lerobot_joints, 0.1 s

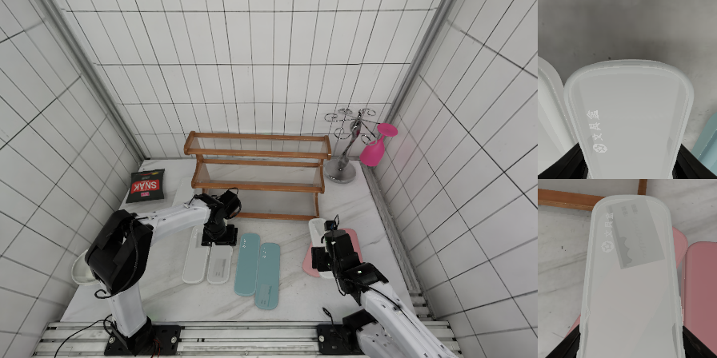R joints 20 50 24 -28 9 12, 235 -252 67, 61 4 -79, 6 -100 0, 72. L joints -34 111 75 -55 0 -34, 286 111 18, -2 1 -100, 0 -100 -1, 72. Camera -56 -59 791, 65 0 -76, -1 -100 0
{"right_j1.pos": 19.6, "right_j2.pos": 49.9, "right_j3.pos": 24.3, "right_j4.pos": -27.8, "right_j5.pos": 8.7, "right_j6.pos": 12.2, "right_grip.pos": 78, "left_j1.pos": -34.2, "left_j2.pos": 111.2, "left_j3.pos": 74.9, "left_j4.pos": -54.6, "left_j5.pos": 0.3, "left_j6.pos": -34.1, "left_grip.pos": 78}

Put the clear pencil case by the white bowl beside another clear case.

{"right_j1.pos": 19.6, "right_j2.pos": 49.9, "right_j3.pos": 24.3, "right_j4.pos": -27.8, "right_j5.pos": 8.7, "right_j6.pos": 12.2, "right_grip.pos": 34, "left_j1.pos": -34.1, "left_j2.pos": 111.6, "left_j3.pos": 74.1, "left_j4.pos": -52.9, "left_j5.pos": 0.4, "left_j6.pos": -34.0, "left_grip.pos": 92}
